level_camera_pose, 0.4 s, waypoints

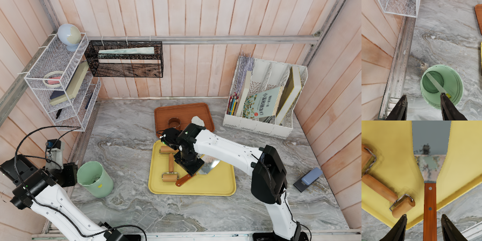R 34 770 374, 3 100 7, 71 3 -70, 46. L -380 650 313, -10 73 67, 99 0 15, 44. Camera 880, 0 78 63, 100 0 0
R508693344503600507571503430046 L405663328490573567599500515044

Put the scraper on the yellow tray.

R510685342505600505571500430046 L405663328490573567599500515045
